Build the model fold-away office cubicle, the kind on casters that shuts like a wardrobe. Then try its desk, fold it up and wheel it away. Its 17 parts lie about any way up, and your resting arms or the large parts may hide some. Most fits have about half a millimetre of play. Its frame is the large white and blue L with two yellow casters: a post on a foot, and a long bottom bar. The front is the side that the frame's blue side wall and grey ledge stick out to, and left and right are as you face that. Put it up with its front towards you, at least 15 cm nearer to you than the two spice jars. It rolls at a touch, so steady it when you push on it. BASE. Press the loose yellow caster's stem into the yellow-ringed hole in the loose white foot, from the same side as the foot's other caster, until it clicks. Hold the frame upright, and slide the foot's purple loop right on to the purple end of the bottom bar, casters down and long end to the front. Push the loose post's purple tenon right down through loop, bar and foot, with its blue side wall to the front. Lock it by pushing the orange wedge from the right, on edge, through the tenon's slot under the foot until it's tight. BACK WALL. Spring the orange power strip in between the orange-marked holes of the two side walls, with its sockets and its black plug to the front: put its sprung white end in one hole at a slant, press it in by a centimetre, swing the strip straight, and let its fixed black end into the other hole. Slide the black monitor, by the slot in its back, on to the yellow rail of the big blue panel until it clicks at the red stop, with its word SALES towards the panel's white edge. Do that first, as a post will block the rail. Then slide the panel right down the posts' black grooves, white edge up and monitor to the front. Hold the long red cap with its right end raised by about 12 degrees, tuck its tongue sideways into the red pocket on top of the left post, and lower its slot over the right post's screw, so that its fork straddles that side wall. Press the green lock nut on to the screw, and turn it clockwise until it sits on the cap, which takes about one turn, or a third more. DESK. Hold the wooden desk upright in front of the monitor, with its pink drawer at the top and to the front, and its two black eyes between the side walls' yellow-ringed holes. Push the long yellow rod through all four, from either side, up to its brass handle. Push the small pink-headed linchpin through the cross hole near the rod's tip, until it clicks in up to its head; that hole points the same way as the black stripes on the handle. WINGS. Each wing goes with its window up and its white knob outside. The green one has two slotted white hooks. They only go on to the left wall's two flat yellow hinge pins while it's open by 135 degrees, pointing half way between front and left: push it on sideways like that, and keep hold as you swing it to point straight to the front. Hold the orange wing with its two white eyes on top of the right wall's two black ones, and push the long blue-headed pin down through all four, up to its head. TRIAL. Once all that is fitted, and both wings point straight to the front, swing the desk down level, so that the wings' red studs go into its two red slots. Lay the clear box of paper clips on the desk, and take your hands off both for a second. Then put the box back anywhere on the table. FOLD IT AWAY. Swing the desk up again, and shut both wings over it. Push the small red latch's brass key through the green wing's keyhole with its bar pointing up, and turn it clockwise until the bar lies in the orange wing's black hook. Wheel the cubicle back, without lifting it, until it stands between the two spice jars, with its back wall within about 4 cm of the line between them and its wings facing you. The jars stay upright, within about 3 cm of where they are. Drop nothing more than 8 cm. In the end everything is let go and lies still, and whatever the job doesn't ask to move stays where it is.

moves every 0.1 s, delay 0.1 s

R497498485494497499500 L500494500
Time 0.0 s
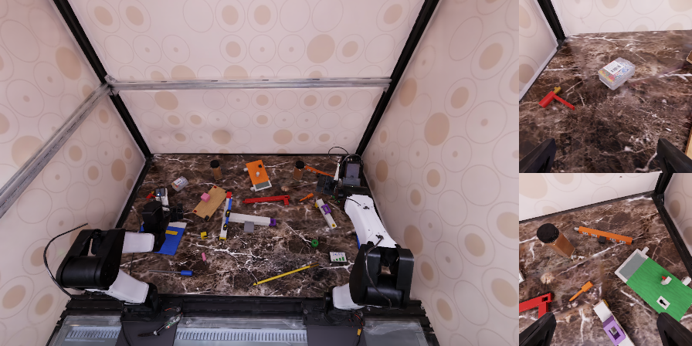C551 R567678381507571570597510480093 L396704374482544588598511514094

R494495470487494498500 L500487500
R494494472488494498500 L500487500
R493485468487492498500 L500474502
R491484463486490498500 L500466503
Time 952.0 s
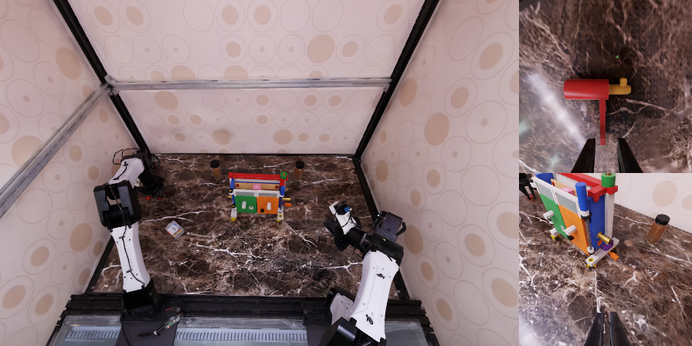C551 R552673337446550568578500562004 L375717391496600504539498592022

L497509498
L497508497
L497507497
L497507497
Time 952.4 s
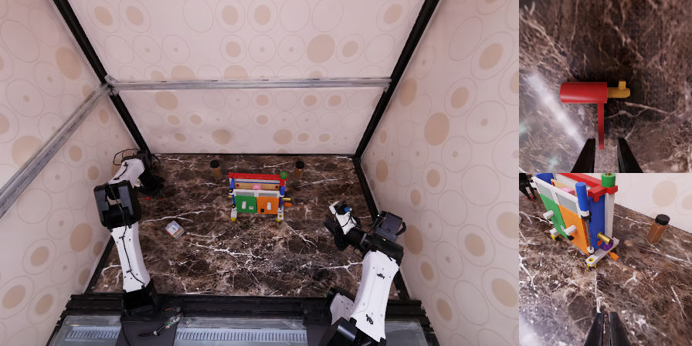C551 R552673337446550568578500562004 L375718391496600504539497592022

L498507497
L498506497
L498506497
L498505498
L498504498
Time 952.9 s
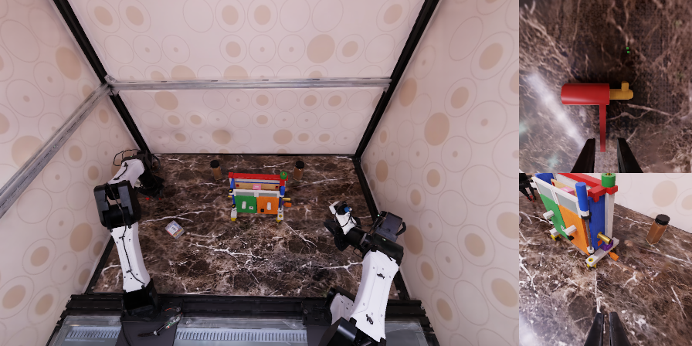C551 R552673337446550568578500562004 L374718390496600504539498592022

L499503499
L500503499
L500503499
L500503499
L500503499
L501503499
L501503499
L501503499
L500502500
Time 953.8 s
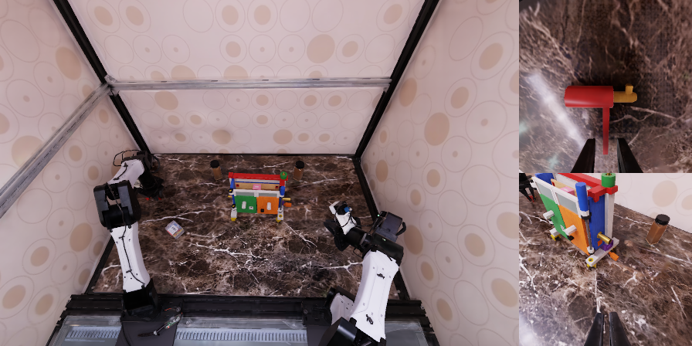C551 R552673337446550568578500562004 L374719390496600503538499592022

hold
hold
hold
hold
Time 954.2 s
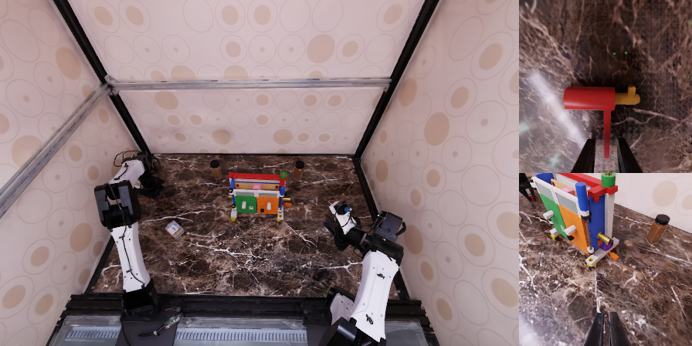C551 R552673337446550568578500562004 L374719390496600503539499592022

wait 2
L500500501
L500502501
L500503501
L500505501
L500506500
L501507499
L501508498
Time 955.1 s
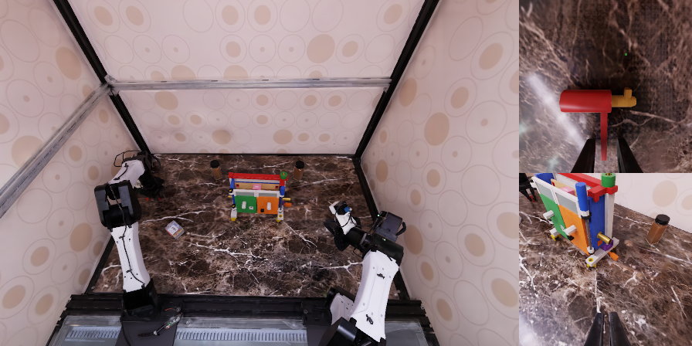C551 R552673337446550568578500562004 L374720391496600504539498592022

L501508498
L501507499
L501506499
L500500500
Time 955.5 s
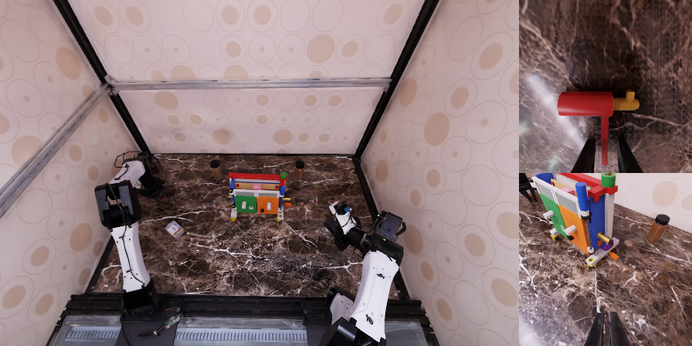C551 R552673337446550568578500562004 L374721390496600504539498592022

hold
L500499500
hold
L500499500500500500478
L500499500500500500478
L500499500500500500493
hold
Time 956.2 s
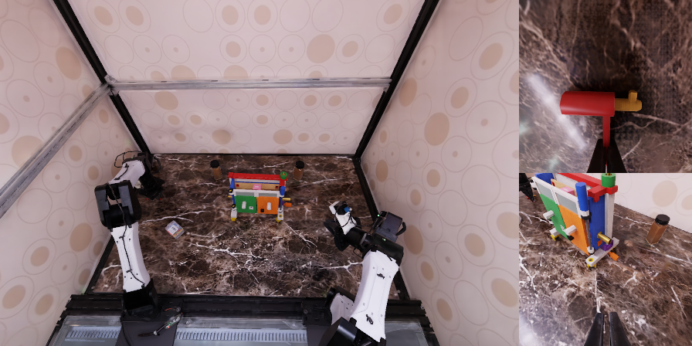C551 R552673337446550568578500562004 L374720390495600503539499592004

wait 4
L501493500
L501485500
L501478500
L501473500
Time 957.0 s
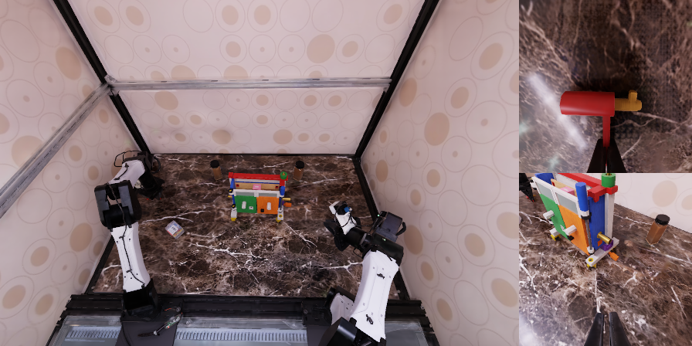C551 R552673337446550568578500562004 L374718391495600503539499592004

L501479498
L502485496
L502490496
L501490498
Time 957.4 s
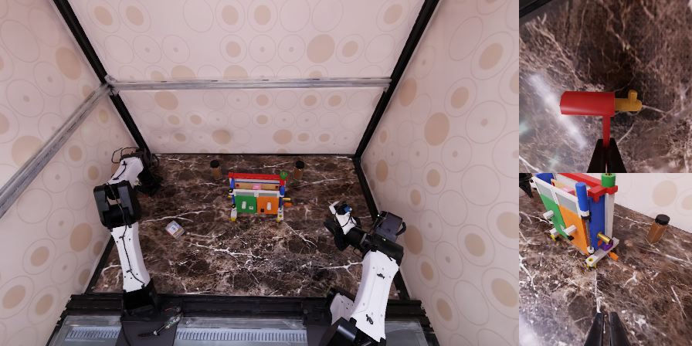C551 R552673337446550568578500562004 L374716391496600503539499592004

L501490499
L501490500
L500491501
L500491501
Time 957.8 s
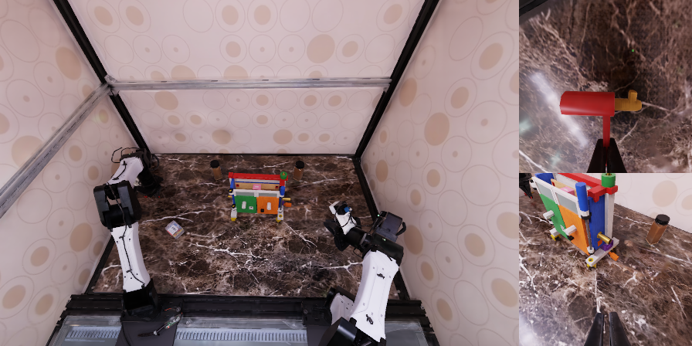C551 R552673337446550568578500562004 L374715390496600502539500592004

L500492502
L500493501
L500493501
L500493502
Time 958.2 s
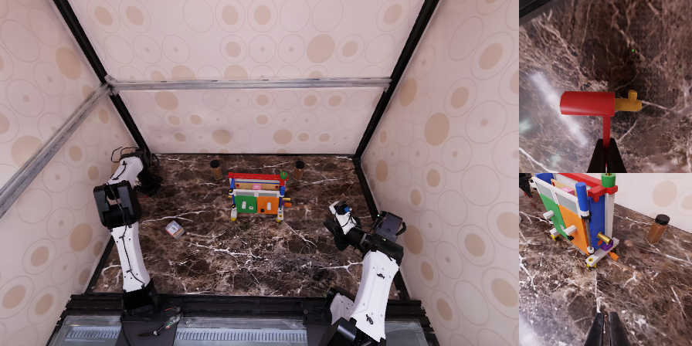C551 R552673337446550568578500562004 L374715390496600502539500592004

L500495501
hold
hold
hold
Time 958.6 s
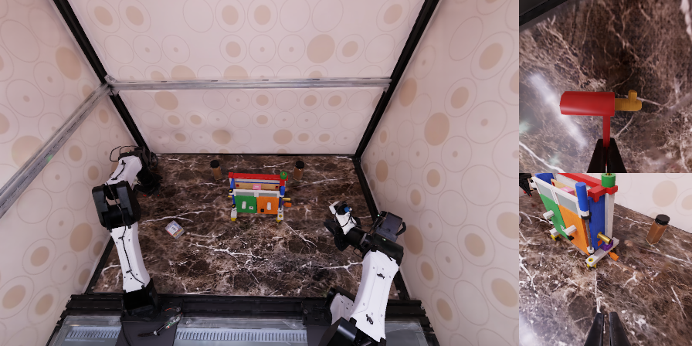C551 R552673337446550568578500562004 L374713390495600503539499592004

hold
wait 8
R500500500500500500530 L508500494499508503497
R500500500500500500530 L515497489498516505497
R500500500500500500517 L520494485498522508497
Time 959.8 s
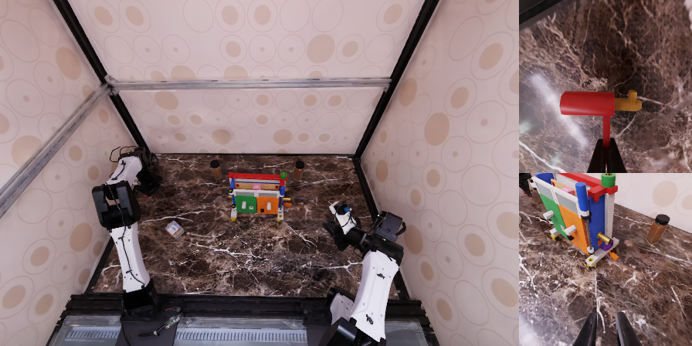C551 R552673337446550568578500562033 L375714387495600501542501591004

L523489489500526511497
L522489490501527512497
L518491490501527512497
L516493490500527513497
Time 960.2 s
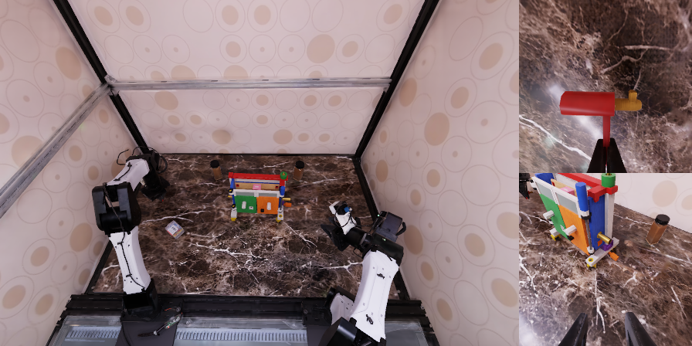C551 R552673337446550568578500562034 L384710382488599502564506576004

L515494490500527513497
L517493490500528513497
L517492489500528513497
L517491490500527514497
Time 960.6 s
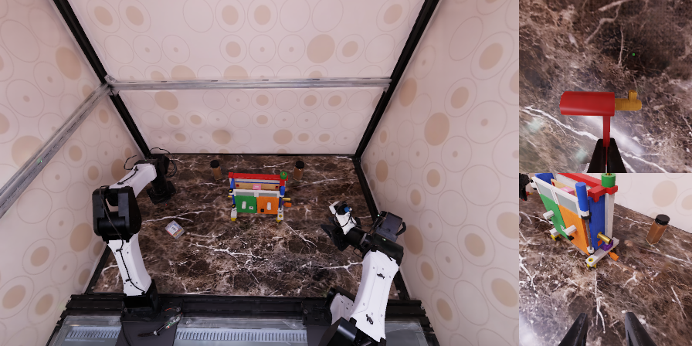C551 R552673337446550568578500562034 L391709376480598504582514556004

L517492490500527514497
L517493490500527514497
L517493489500527514497
L517492490500526514497
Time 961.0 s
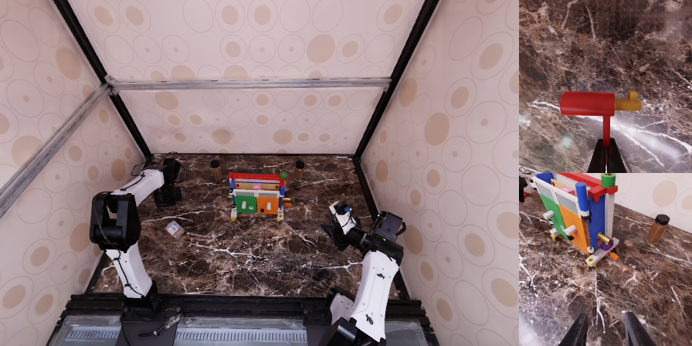C551 R552673337446550568578500562034 L399706370472595509592524531004

L517491490501526514497
L517492490501526514497
L518492489501526514497
L518492490501526514497
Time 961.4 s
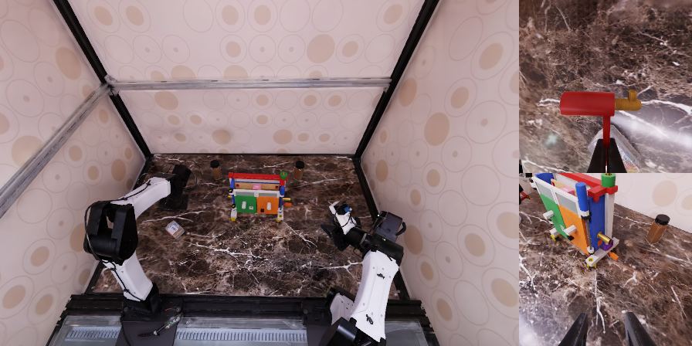C551 R552673337446550568578500562034 L406704363465592517594534505004

L519492491501525515497
L518492491502525515497
L519492490502525515497
L518492489502525515497
